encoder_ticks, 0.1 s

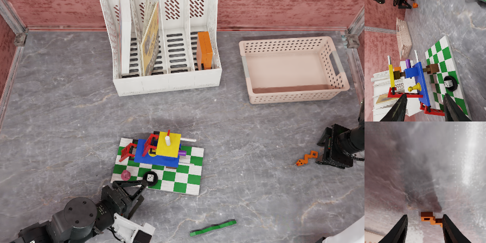R joints -24 106 64 -50 -16 81, 300 -388 21, 8 25 -96, -96 27 -1, 49. L joints -52 32 12 -7 -4 79, 161 100 125, 58 -68 -46, -41 25 -88, 51. Camera 12 -6 847, 42 1 -91, 2 -100 -1
1774,3255,2782,1480,1864,2974,49,1451,2410,2189,1963,2003,2945,51

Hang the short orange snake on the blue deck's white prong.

1785,3258,2768,1495,1863,2976,49,1451,2410,2189,1963,2003,2945,53
